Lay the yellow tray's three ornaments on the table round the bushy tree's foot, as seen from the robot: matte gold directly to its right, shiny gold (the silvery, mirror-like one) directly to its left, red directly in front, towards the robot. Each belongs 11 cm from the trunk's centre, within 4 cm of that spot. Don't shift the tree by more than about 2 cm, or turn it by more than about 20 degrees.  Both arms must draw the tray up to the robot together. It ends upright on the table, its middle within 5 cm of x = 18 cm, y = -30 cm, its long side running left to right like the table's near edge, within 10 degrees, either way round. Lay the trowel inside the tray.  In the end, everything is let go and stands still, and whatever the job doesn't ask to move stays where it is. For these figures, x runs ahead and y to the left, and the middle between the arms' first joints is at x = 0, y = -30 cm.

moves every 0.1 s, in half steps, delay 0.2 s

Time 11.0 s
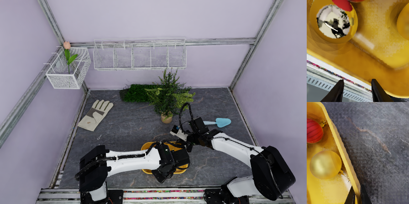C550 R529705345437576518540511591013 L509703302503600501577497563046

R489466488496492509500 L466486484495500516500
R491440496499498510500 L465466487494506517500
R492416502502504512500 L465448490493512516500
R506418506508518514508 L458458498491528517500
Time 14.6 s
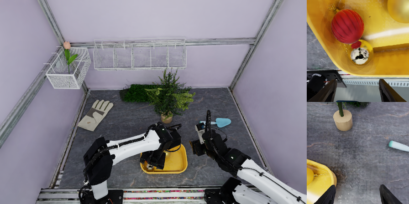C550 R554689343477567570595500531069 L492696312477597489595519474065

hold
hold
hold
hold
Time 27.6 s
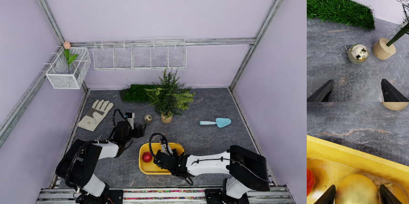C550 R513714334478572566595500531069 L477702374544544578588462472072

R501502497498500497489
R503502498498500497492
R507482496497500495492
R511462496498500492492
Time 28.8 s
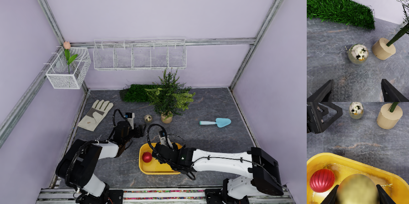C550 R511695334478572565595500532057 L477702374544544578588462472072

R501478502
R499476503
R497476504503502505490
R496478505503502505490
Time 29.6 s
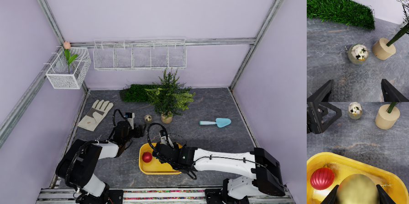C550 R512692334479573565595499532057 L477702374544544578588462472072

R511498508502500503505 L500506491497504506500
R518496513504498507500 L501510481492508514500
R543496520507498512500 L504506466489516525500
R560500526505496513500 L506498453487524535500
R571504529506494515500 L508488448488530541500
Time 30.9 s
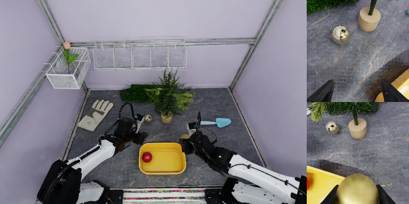C550 R539689344469562572595517527057 L480696359543568559585491448072

R548496524511482519500 L491486443487528551500
R529500536512482518500 L490496444489528550500
R515506547514484517500 L489502447490528551500
R487520560515482515500 L486512450488528552500
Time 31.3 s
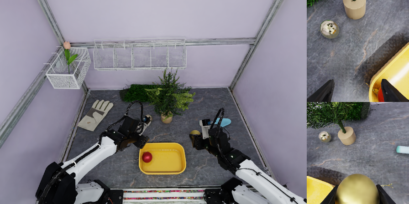C550 R555688350465556575594526524057 L483692350536580548574507433072

R474528569514484513500 L485516453488528552500
R469530577516486512500 L485518453488526552500
R471524580517488514500 L485516453488526552500
R474520581519490514500 L486512455488528552500
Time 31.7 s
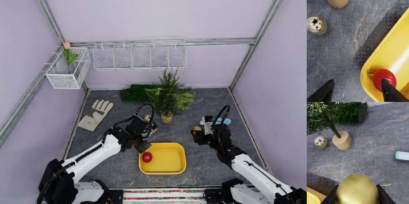C550 R556693359461554575591531526057 L484692342525589539559518421072

R475516583519492514500 L486510458490528551500
R472510586520492516500 L483510457491528553500
R473504591523494517500 L482510455491528553500
R475504591521496518500 L483510457491526553500
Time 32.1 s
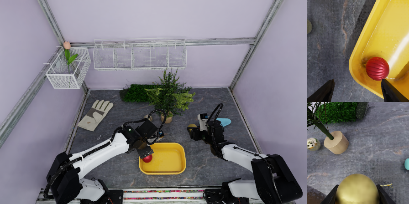C550 R554704369458553574590534527057 L486693335511594532541525412072

R477510586518496515500 L483508457491526553500
R476512584516496512500 L484506459491526551500
R472514582513494511500 L485504460493526550500
R473514575511494508500 L482504471494520542500
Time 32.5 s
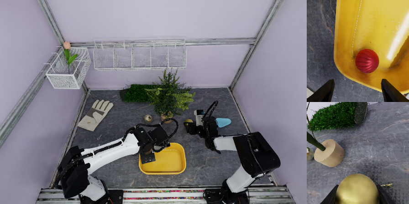C550 R552709381456549575589537527057 L488695329498596527523527407072

R472516566508494507500 L482502480496514534500
R477516545507494505500 L479498491497508524500
R482516529505494504500 L482494496499504519500
R488518511504494503500 L484494500501502513500
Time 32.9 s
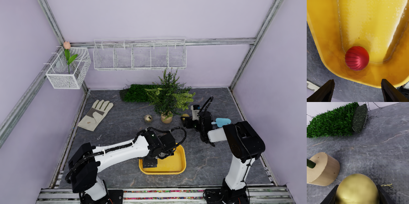C550 R548712394455545577588539528057 L489697324485596525506526404072

R490516506502496503500 L487494501501502513500
R492512502504496503500 L486496499501502513500
R493508499504496503500 L486496499501502513500
R493508499504494503516 L487498501500502512500
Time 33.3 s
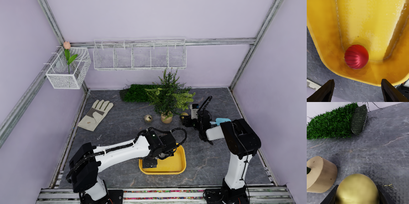C550 R548713397455544577588539528057 L489696324483595525505526404072

R493508499501494502516 L489498501499500507500
R493508499501494502511 L494498501
R493508499
R498506488
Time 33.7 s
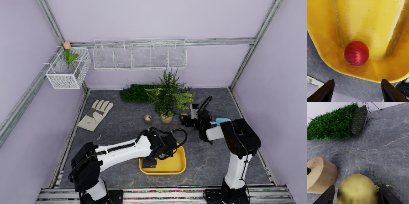C550 R548713397455544578587539529071 L487696324479595525503526404072

R501502477
R509498449501494502500
R516490425500492500500
R518484421501484497500
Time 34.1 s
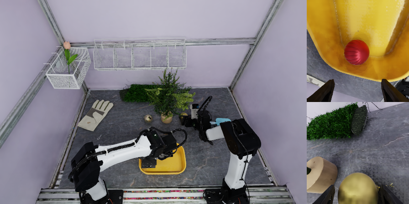C550 R548713397455544578587539529072 L487696324479594525503526404072

R522480433501478493500
R528494452497466481500
R530512460492456473500
R530520467489448467500
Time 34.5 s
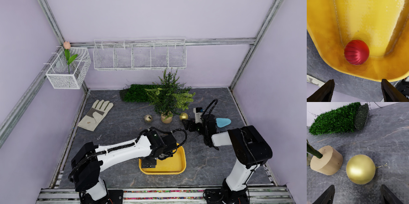C550 R552709387453545576587538532072 L487696324478594525503526404072

R527516474489444467500
R524510473490442469496
R524508469490440469500
R524510466488440470495
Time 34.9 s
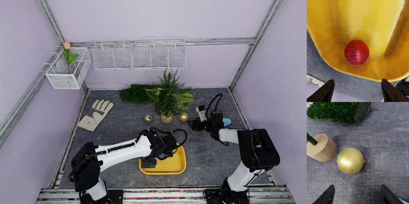C550 R560709386449556565586526545071 L487696324478594525503526404072

R525514463488440470500
R525524463484440472500
R526534460480442472500
R527538458477442471500
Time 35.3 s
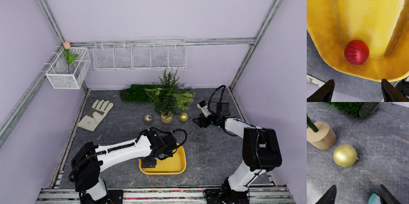C550 R567704388446565554577511563066 L487696324478594525503526404072

R529532457478444473500
R533530461480444472495
R539530463479446470495
R540532464479448470500
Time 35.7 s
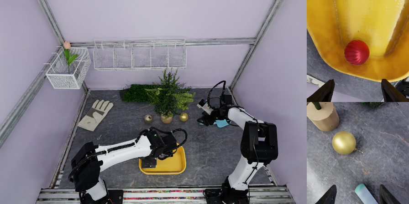C550 R571703388447575540563503578066 L487696324479594525503526404072

R540532462476448470500
R540530462476450470500
R543530462476450470500
R543530462476452470495
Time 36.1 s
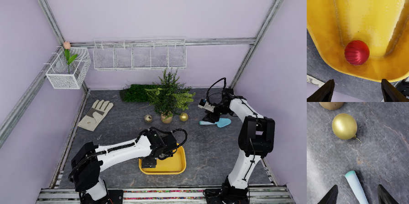C550 R579702390455586525541495591062 L487696324479594525503526404072

R541530463476454474495
R532530464476464481500
R529530466478468485500
R524530469477472488500
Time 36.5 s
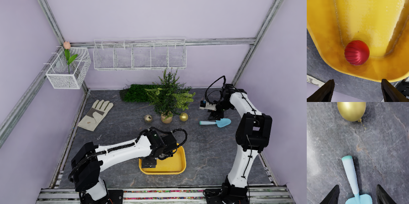C550 R585701390467593515521492597058 L487696324479594525503526404072

R521530472480474488500
R519530476481476490500
R512530473481482495500
R511530478482484496500
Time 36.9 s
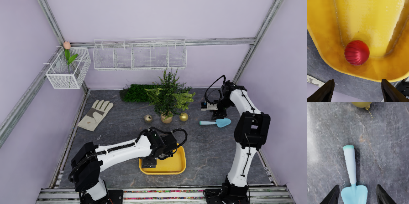C550 R589700390475596509508493599058 L487696324479594525503526404072

R509528483484484495500
R505530484483488498500
R501530481483490503500
R498532476482494505500
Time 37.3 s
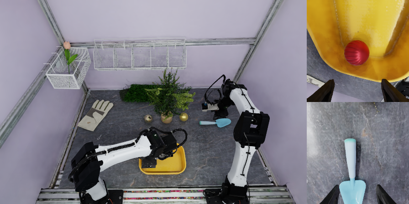C550 R591700390480598507502493600058 L487696324479594525503526404072

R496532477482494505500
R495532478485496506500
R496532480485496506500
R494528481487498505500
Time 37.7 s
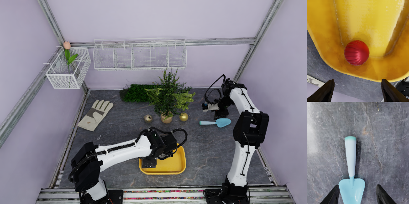C550 R591700390481598506500494600058 L487696324479594525503526404072

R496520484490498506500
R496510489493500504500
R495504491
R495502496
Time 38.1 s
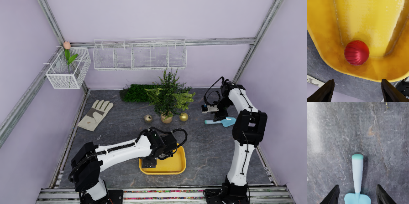C550 R591704388480598500498499600058 L487696324479594525503526404072

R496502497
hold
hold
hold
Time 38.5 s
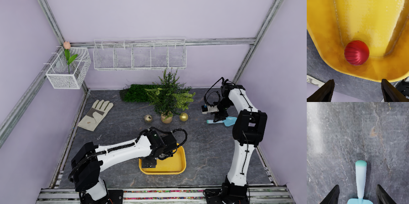C550 R591704387479598499498501600058 L487696324479594525503526404072

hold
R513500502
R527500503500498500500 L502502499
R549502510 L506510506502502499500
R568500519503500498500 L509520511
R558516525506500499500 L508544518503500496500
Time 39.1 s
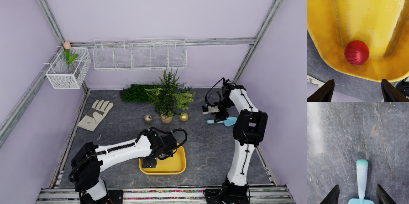C550 R593705387478598498499502600058 L487696324479594525503526404072

R539528522508498498500 L505560522
R517528518508496498500 L499554519
R505534518508496498500 L501550518
R502536515506496499500 L501542513
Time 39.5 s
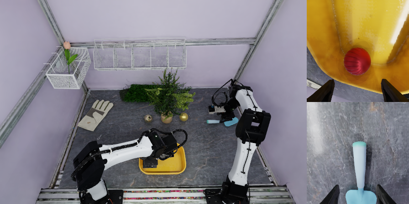C550 R602708388478597499502502600058 L489701325480595525503527404072

R501538513505498497500 L495542512
R499536514505498497500 L492540511
R500528516505498497500 L494534510
R502522515505498497500 L492530507499500503500
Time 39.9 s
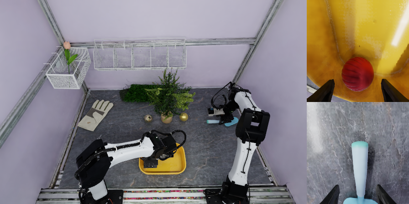C550 R603713388478597499501502600058 L489706327481595526503527404072

R500520512 L489526504
R499520507 L486526503
R498520505502498499500 L484526500498500505500
R499514507 L485524502
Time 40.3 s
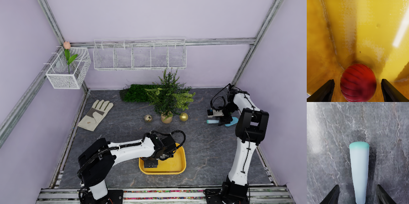C550 R603717388478597499501502600058 L489710328481595526503527404072

R500510509 L487518501
R499506510 L487512501
R499504510 L488510500
R499504510 L486510499
